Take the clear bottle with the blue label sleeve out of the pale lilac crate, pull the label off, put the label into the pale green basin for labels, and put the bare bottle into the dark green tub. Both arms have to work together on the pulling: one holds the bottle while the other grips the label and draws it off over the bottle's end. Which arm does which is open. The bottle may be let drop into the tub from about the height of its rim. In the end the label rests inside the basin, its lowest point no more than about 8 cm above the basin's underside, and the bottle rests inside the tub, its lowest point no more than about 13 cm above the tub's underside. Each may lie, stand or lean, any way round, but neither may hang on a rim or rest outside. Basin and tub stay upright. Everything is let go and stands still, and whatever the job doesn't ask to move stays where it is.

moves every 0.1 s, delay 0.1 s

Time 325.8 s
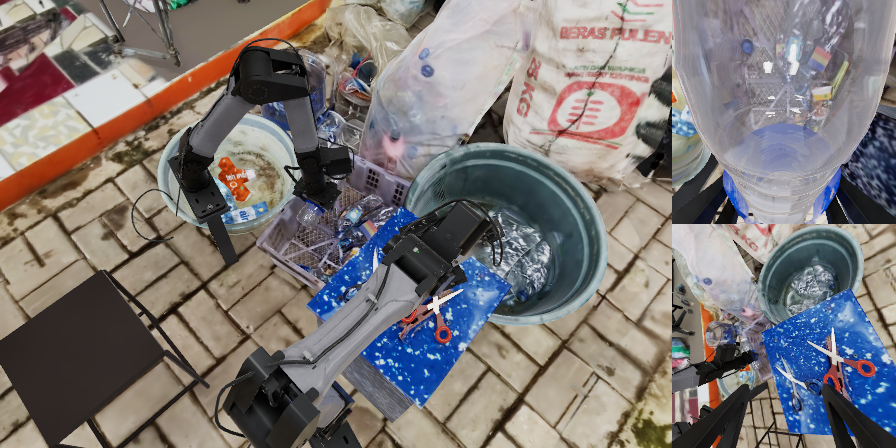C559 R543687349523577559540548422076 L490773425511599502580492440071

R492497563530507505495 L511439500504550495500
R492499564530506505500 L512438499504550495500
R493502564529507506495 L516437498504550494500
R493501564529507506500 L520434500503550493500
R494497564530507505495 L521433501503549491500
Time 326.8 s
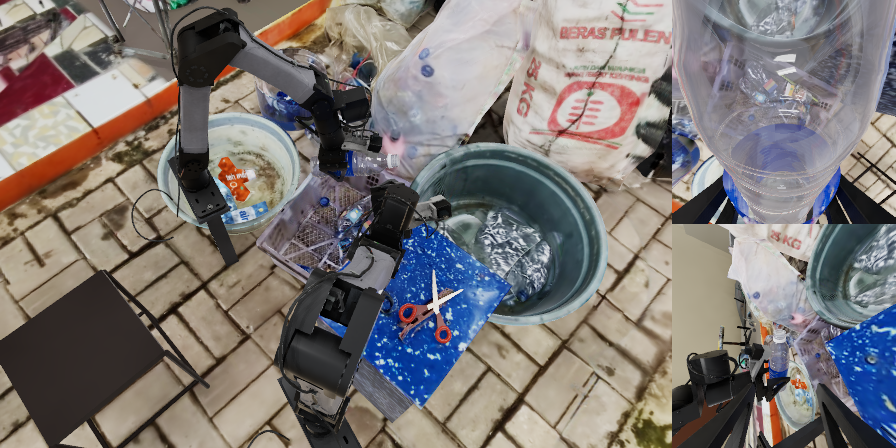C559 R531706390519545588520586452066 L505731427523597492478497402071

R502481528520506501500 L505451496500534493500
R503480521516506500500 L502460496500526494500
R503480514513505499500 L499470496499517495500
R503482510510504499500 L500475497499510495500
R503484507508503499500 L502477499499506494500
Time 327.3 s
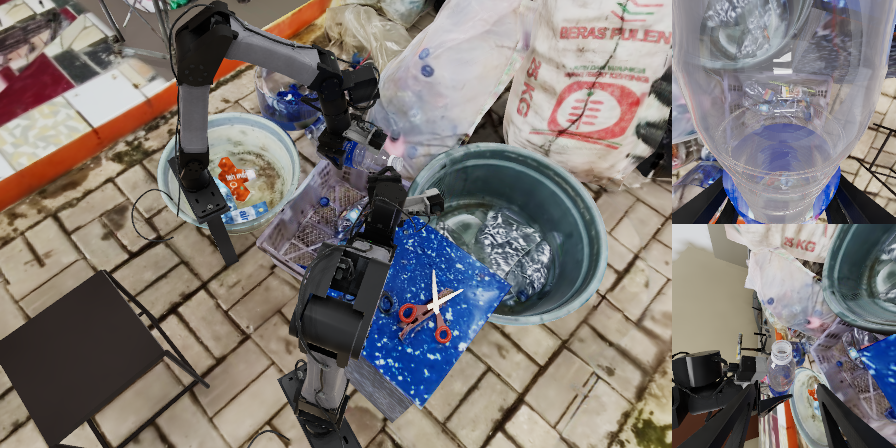C559 R530704397522533592516592463066 L506724426520597486452497413071

R503487505506502499500 L504478500499504493500
R502489505505502499500 L505478500499503493500
R502491505504502499500 L505477500499503493500
R502491505504502499500 L505477500499502493500
R502491505504502499500 L505477500498502493500
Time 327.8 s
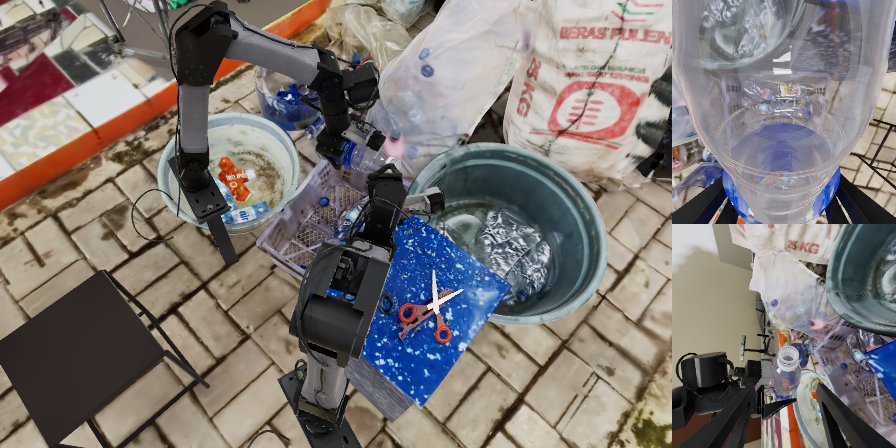C559 R530704397522532592516592464066 L505724426519597486450497413071

R502491505504502499500 L506477500498502493500
R502491504504502499500 L506477500499502493500
R501491504504501499500 L506477500499502493500
R501492504503501499500 L506478500499502493500
R501494503 L506478500499502492500
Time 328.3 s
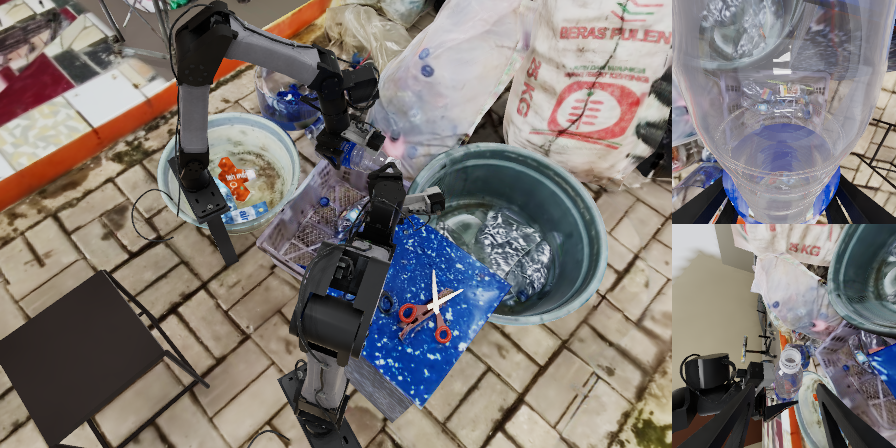C559 R531703397523530592516593466066 L505724426519597485450497413071

R501495503 L507477500499502492500
R500495503 L507478500499502492500
R500495503 L507478500499502492500
R500495503 L507478500499502492500
R500495503 L506478500499502493500
R500495503 L507477500499502492500
R500495503 L506479501499502493500
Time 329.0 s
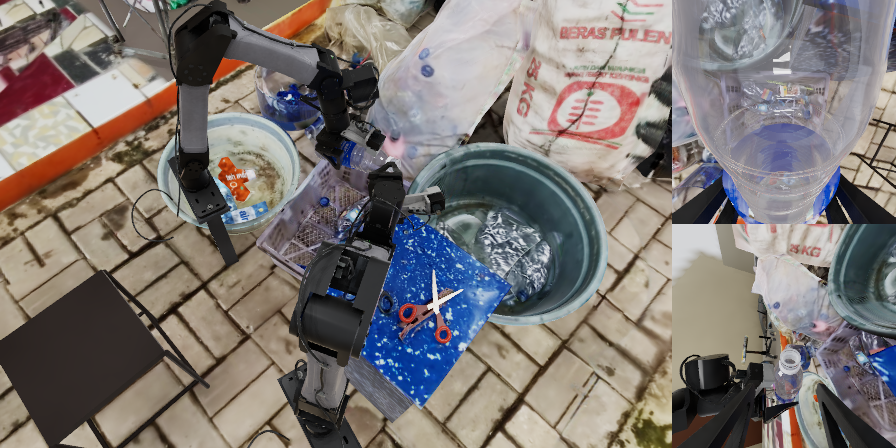C559 R531702397524530592516593466066 L505722425520597485449497414071

R501495502 L505482501499501494500
R501496502 L505484501499501495500
R501496502 L505484500499501495500
R501496502 L505484500499501495500
R501496502 L505485500499501495500
R502497507 L505484500499501495500
R503498512 L505484500499501495500
R505500524501501498507 L505485501499501495500
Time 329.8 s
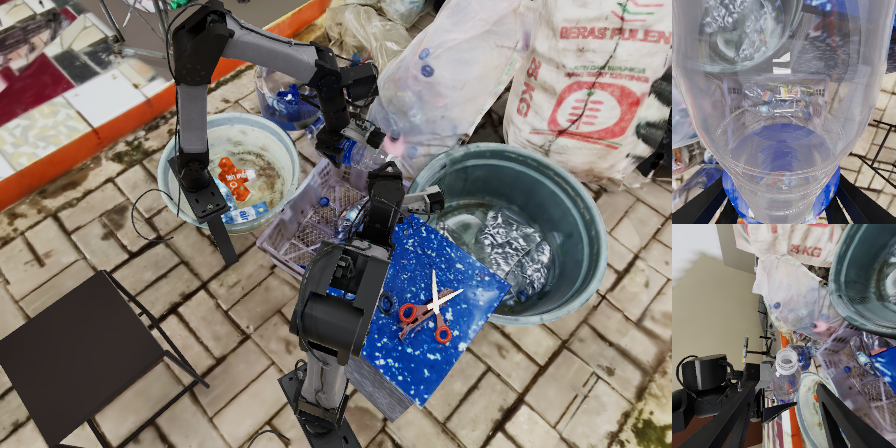C559 R531703399524530592516593466066 L505722425521597485449498414071

R506499533501501498507 L505485501499501495500
R507499533501501498507 L505485501499501495500
R507498528 L505485500500501495500
R507500520 L505485500500501495500
R506502516 L504486500500501496500
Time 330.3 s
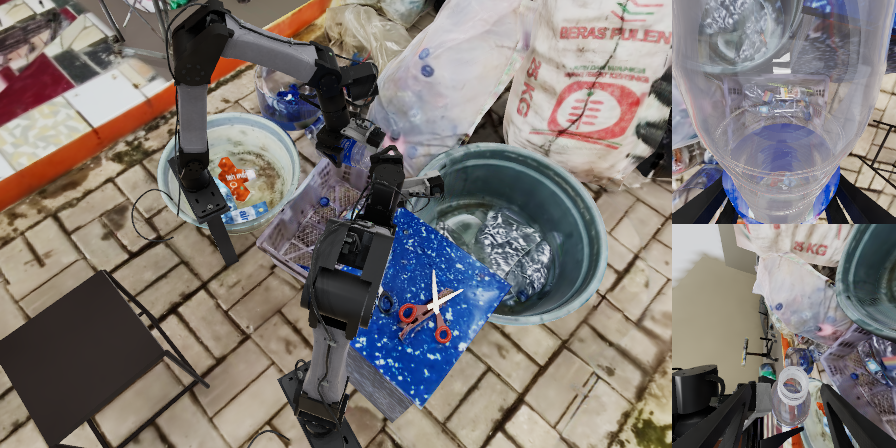C559 R533704410525528593517593467074 L506721426522596485449498414071

R505503512 L504488500500501496500
R504503509 L503489500499501497500
R502502505498500500460 L503489500499501497500
R501502503498500500460 L503489500499501497500
R501502502498500500460 L502490500500501497500
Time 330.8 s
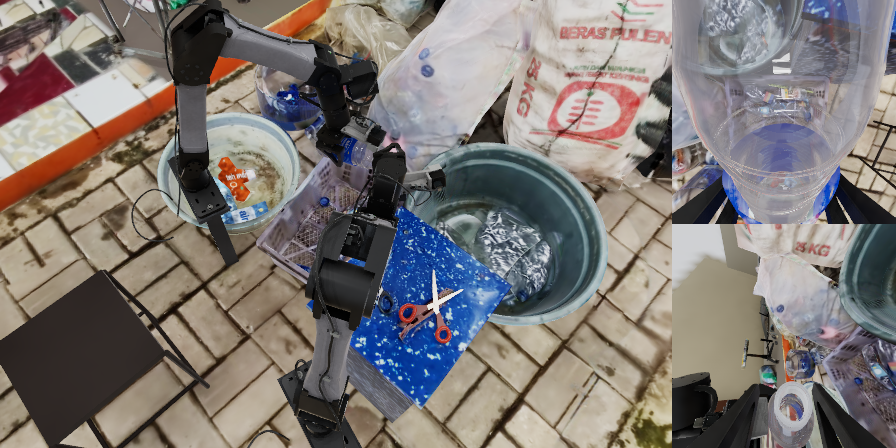C559 R534705413526528593517593467036 L506720426523596484449498414070

R500501502498500500464 L501492500
R500500502499500500470 L501492500
R500499502499500500471 L501492500
R500500502499500500472 L501492500
R501500502499500500472 L501492500
R501500502 L501492500
R501499502 L501493499
L501493499
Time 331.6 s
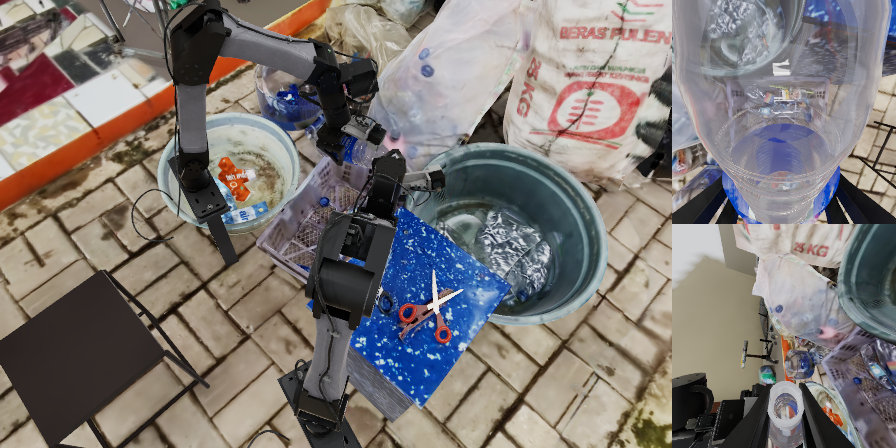C559 R534705413526528593517593467028 L506720426524596484449499414070

L501495499
L501495498
L501496498
R501502501 L501496498
R501502500 L501496498
R501503500 L501497498
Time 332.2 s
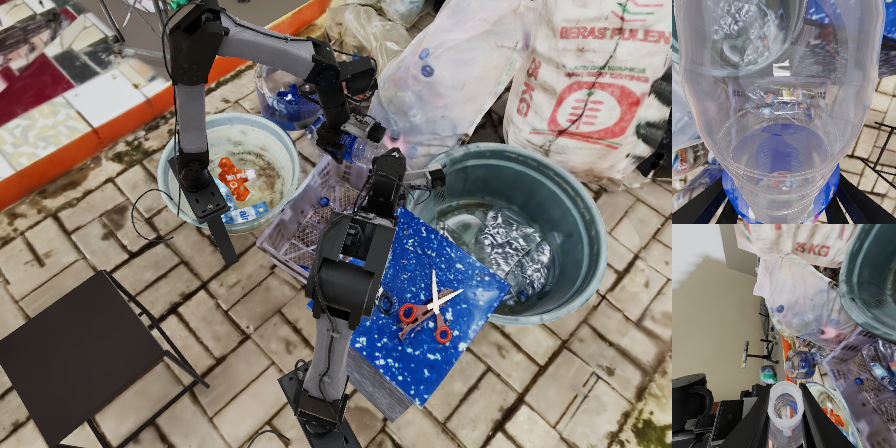C559 R534704414526528593517593468028 L506719426524596485449499414070

R501503500 L501497497
R501503500 L501497498
R501503500 L501497498
R501503500 L501497498
R501503499 L501497497
R501503499 L501497497
R500503499 L501497498
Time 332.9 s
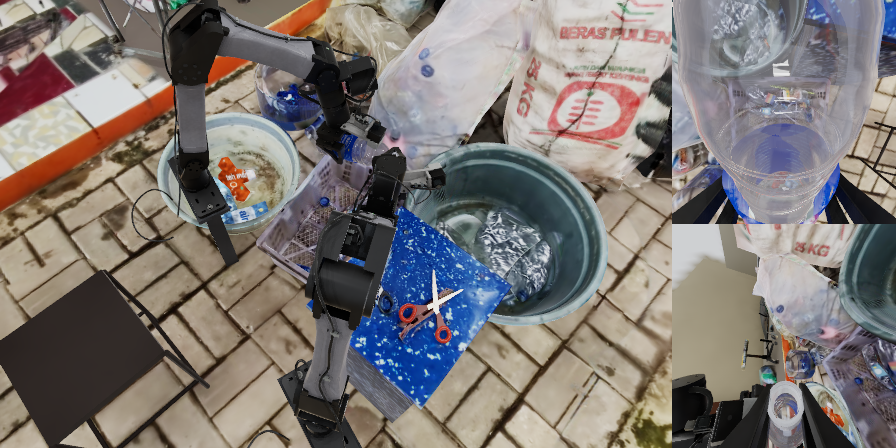C559 R534704414526528593517593467028 L506719426524596485449499414070

R500503499 L501497498
R501503499 L501497498
R501503499 L501497498
R501503499 L501497498
R501503499 L501497497
R500503499 L501497498
R500503499 L501497498
R500503499 L501498499
R500503499 L501498499
R500503499 L498499501
R500503499 L495500503
R500503499 L486504508
R500504498 L477509512
R501506497 L463517520
R504506496 L454523528
R507506495 L448528534
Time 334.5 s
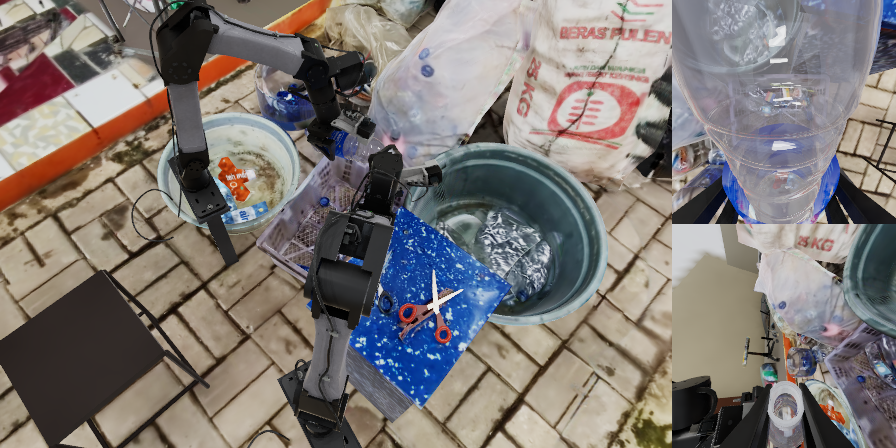C559 R532704415524528593517593468028 L497720431525595483449499414070

R507504496 L447530536
R506504496 L447531535
R506503497 L448531535501503499500
R515503496498501497490 L447534534501503499500
R524502495497501496490 L447537532501503500500
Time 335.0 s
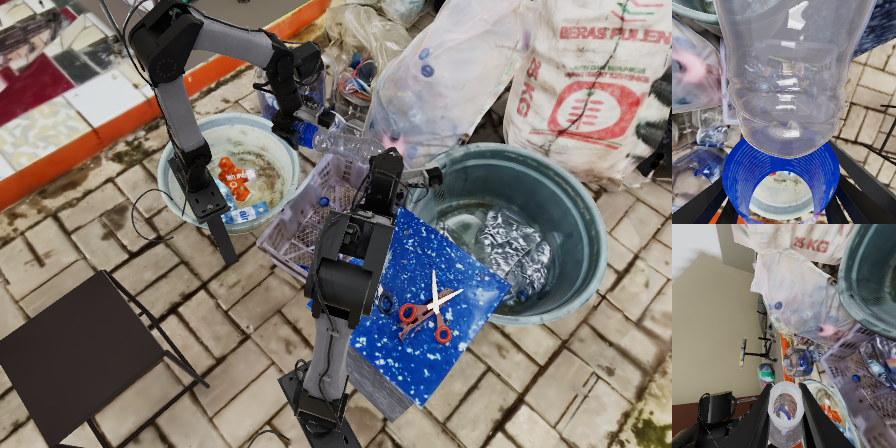C559 R533706414525531592517592465028 L475729447525596485453498412070

R545502493493501492490 L447547529502502502500
R560501493490499490490 L447557526502500505500
R571502492486498487490 L448570523503497508500
R573507491483496486490 L447579522503495512500
R569515491481494486490 L446581524505494513500
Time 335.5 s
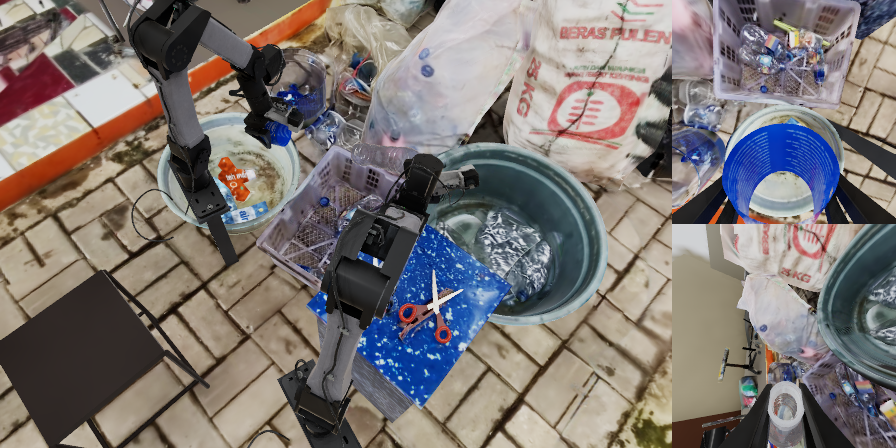C559 R560707410537539584526583450028 L455747458522597487458497409070

R565523491479493487490 L446580528507492514500
R559535491480493488490 L444580528509492514500
R554543491481493489490 L443579527509491515500
R549554492483493490490 L444579524508492514500
R548559493485493490490 L446579523507493514500
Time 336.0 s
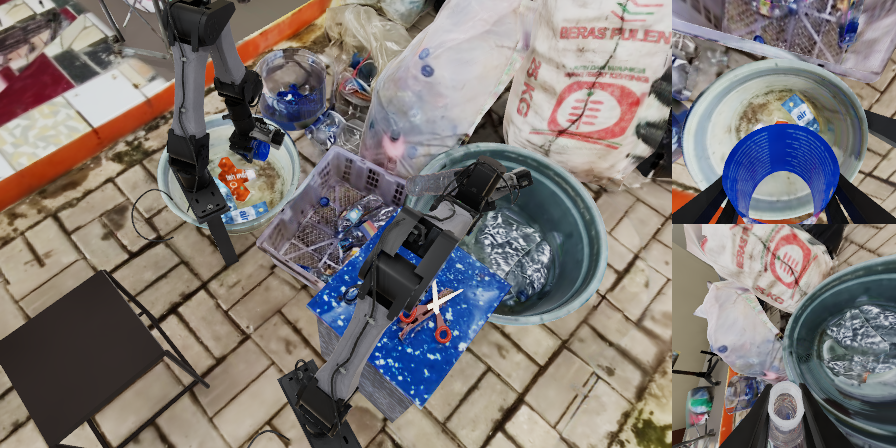C559 R588721406543553573538562432028 L435776467510599493471496404070

R549559494487494490490 L454581524507495511500
R551556495488495489490 L459584521506498509500
R549549496489495489490 L464586512504500507500
R547543497490496489490 L466586505502501506500
R536530497493497492490 L471578497500501506500
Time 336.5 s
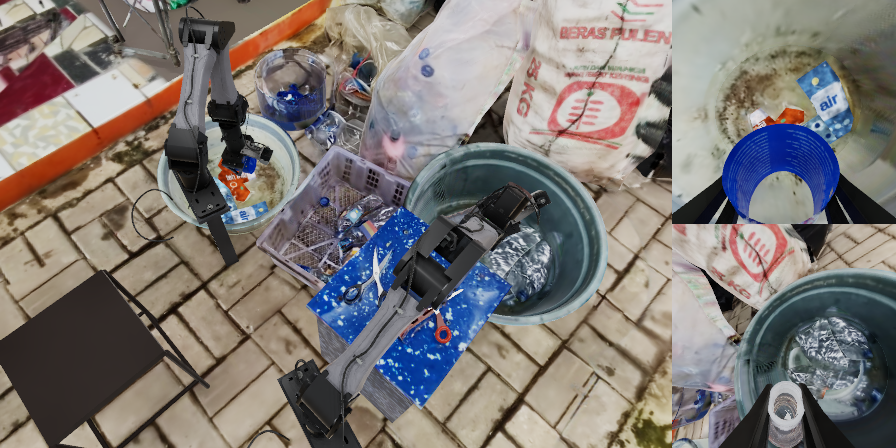C559 R608747404547561564547544424028 L422808480505600500477501403070

R527521497495498493490 L475570492499501505500
R515509497497499496490 L482556484497501505500
R508500500499499497490 L486546477496501505500
R505496500 L489534471495500505500
R505495501 L490528468494499505500
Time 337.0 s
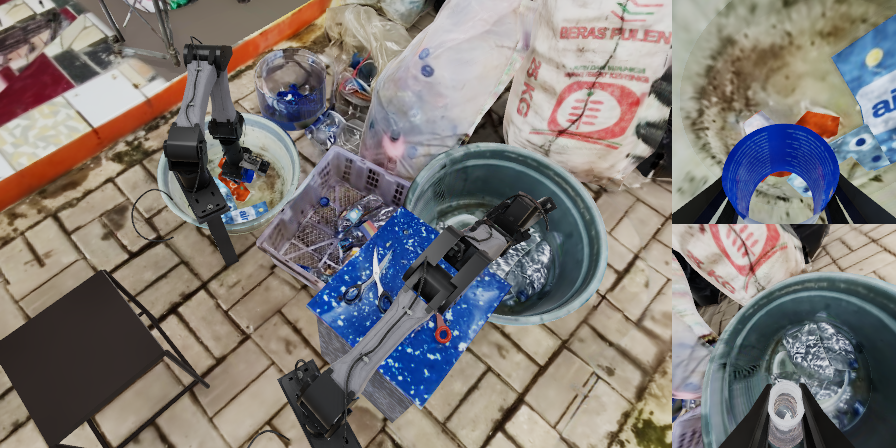C559 R614754403548562562551537422028 L418826486504600505475506403070

R505495500502500499527 L490521467494499505523
R505495501502501499527 L490518468494499504523
R504496500502501499523 L490515467494499504515
R505496500 L490515467493498504500
R504496500 L490515466493498504500
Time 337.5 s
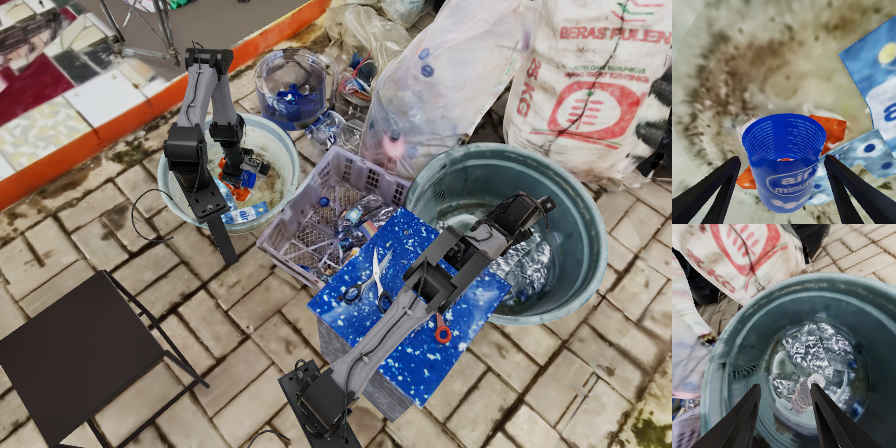C559 R614754403548563561551537422053 L418827486504600505474506404092

R504496501 L490515466493498504500
R504496501 L490515465493498504500
R503492499 L490507465493498504500
R501487497 L490498465493498504500
R497475491502500499513 L490475467493498504500
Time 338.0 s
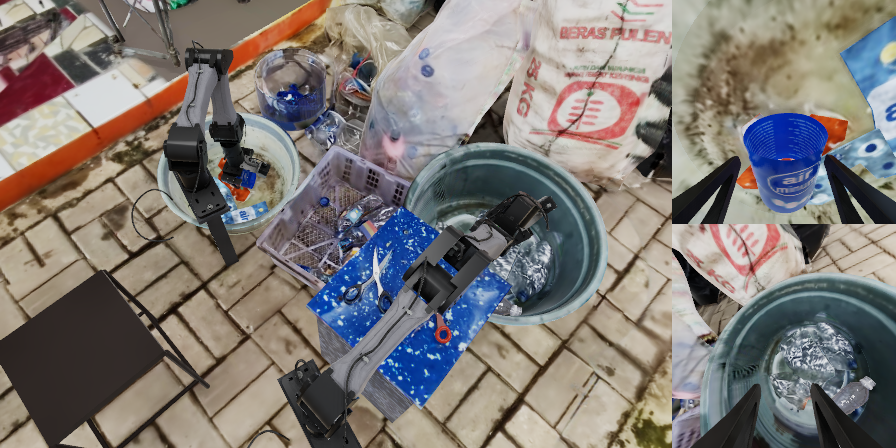C559 R614754403548563561551537422053 L418827485504600505474506404092

R492463486502500499513 L490452471494498504500
R490441482504500498520 L491432484497498504500
R493416484507501495513 L492425491498498504500
R496408486508501494516 L492428485496498504500
R495415487508500494510 L492434474493498504500
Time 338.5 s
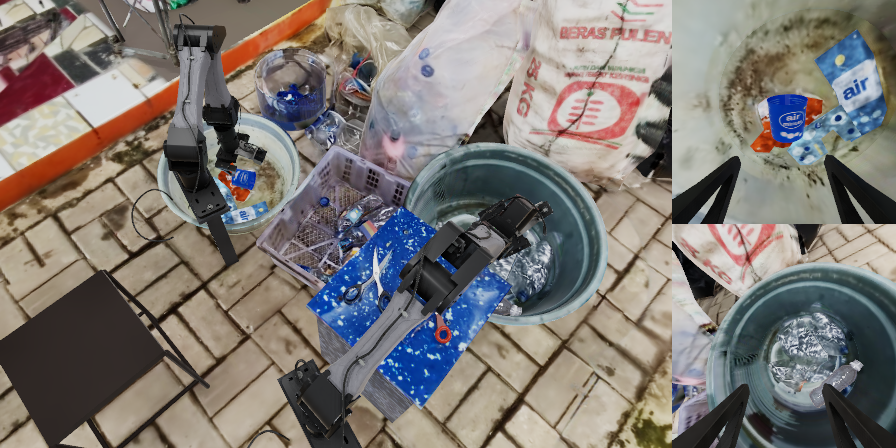C559 R608744396547565559550536421082 L418800486504600509474509404092

R495440489505500496509 L492454467490498504500
R493463489503500499500 L492470465489498504500
R494480491 L492491464488498504500
R495487493 L492501464488498504500
R498484495 L492506467490498504500
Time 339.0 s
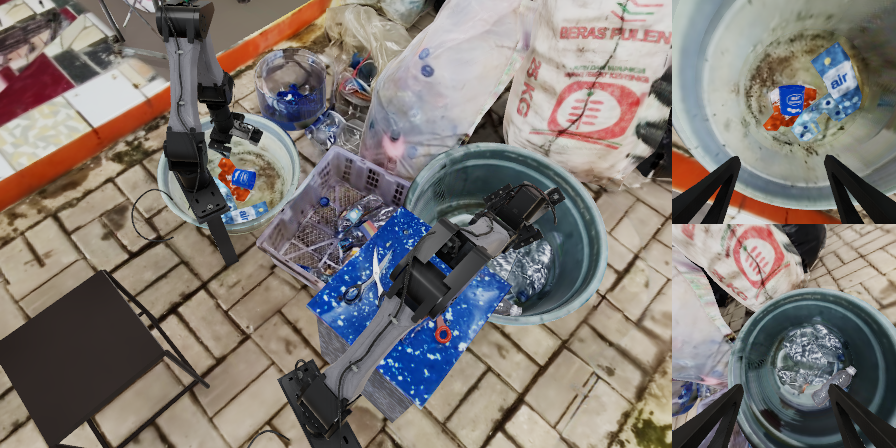C559 R606732393548563560551536422091 L418785485503600507475508404092

R500480497504500499500 L493506471491498504500
R500479497504500498500 L493506473492498504500
R500479497504500498500 L493506475493498504500
R500479497504500498500 L493505476493498504500
R501478497504500498500 L493506476493498504500
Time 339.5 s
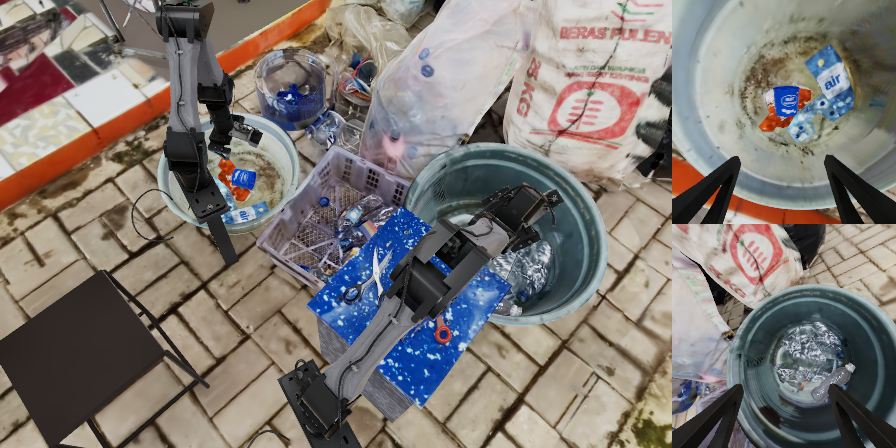C559 R606733393548564560551536422091 L417785484503600505475506403092

R501477498504500498500 L493506476493498504500
R502477499504500498500 L493506476493498504500
R501480500504500498500 L493506476493498504500
R501481500504499498500 L493506476493498504500
R501482500504499498500 L493505478494498503500
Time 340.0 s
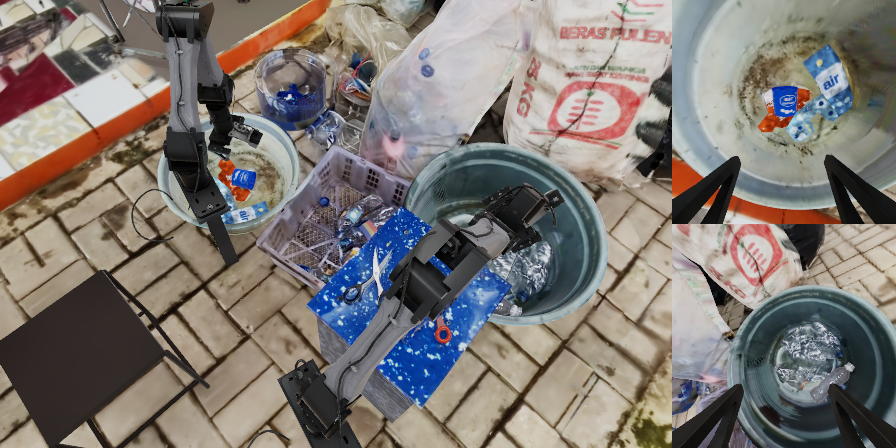C559 R606732392548564560550536421091 L417785482502600503475504403092

R501482500504499498500 L495504484495499503500
R500482501504499498500 L497503491497499502500
R500482501504499498500 L497503494
R500482501504499498500 L498503495
R500481501504499498500 L498503495
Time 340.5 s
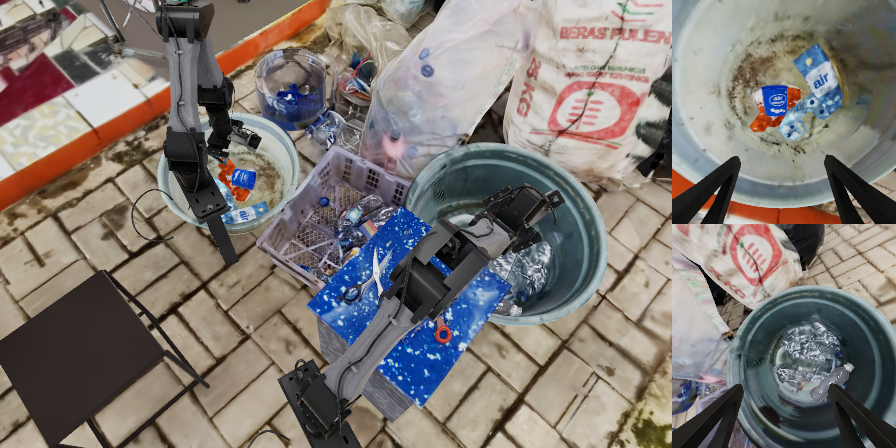C559 R606732392548564560550536421091 L416785479501600501475501403092

R500482501504499498500 L498503495
R501482502504500498500 L498503495
R501485502503500498500 L499503495
R501487501503500499500 L499503495
R501488502503499499500 L499503495
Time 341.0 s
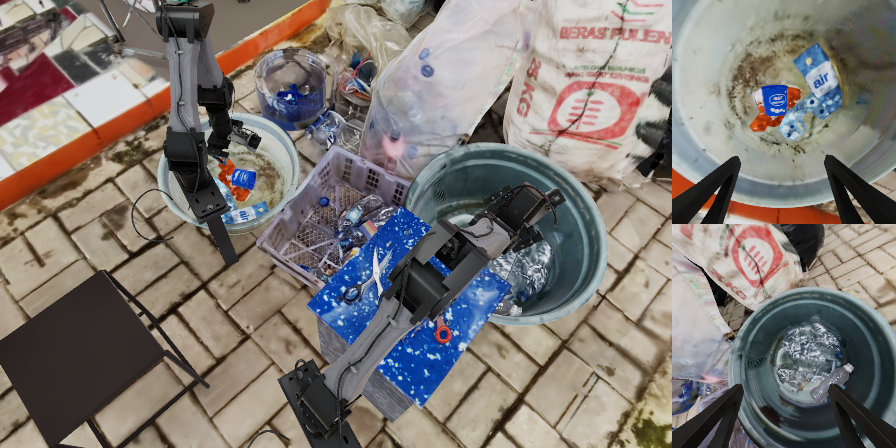C559 R606730392549563560550536422091 L416785479500600501475501403092

R500488502503499499500 L499503495
R501488502503499499500 L499503495
R501488502503500499500 L499503495
R501488502503500499500 L499503496
R501488502503500499500 L500503496
R501488502503500499500 L500503497
R501488502503499499500 L500503497
R501488502503500499500 L500503497
R501489501503500499500 L500503497
R501489501503500499500 L500503497
R501489501503500499500 L500503497
R501490501 L500502498
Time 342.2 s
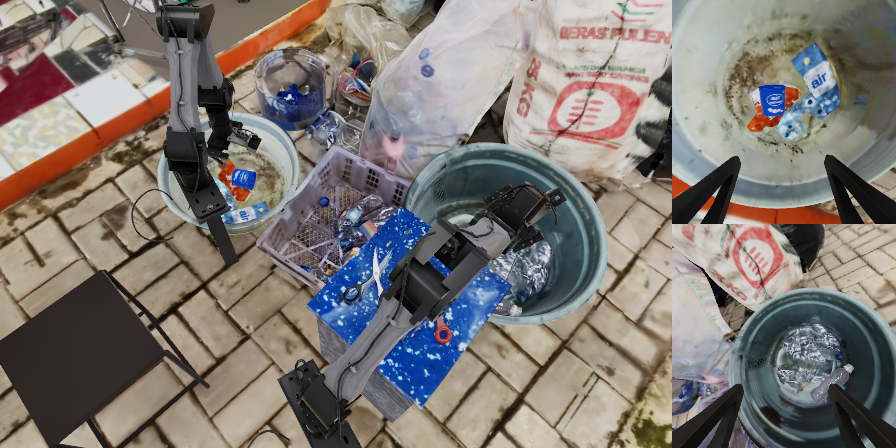C559 R606730392549563560551536422091 L416786478500600500475500403092

done
